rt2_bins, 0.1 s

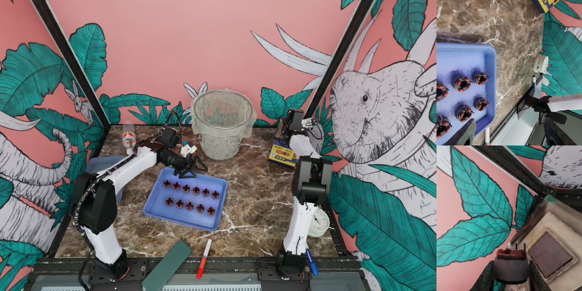R 615 -432 179, 81 -35 -48, -58 -31 -76, 35. L 323 21 174, -6 -78 -62, -8 -62 78, 70. Camera -125 -23 900, 63 -4 -77, -1 -100 4

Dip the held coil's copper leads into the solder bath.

0 128 128 124 128 127 128 192 128 128 128 128 128 128 58
